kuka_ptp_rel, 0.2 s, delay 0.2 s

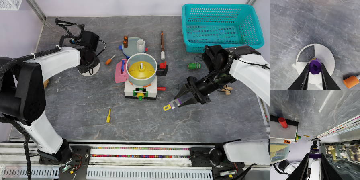R joints 11 88 62 -77 -44 71, 190 -149 133, -28 67 -69, -92 -40 -1, 28. L joints -15 110 69 -29 -23 -47, 418 260 29, 40 29 -87, 59 -81 0, 29. Camera 5 -2 693, 38 3 -92, 1 -100 -3

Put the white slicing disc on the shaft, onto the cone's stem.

R: GRIP(0.0)
L: PTP_REL {A1 0.00, A2 -1.38, A3 2.40, A4 -4.04, A5 0.07, A6 -0.05}
L: GRIP(0.0)
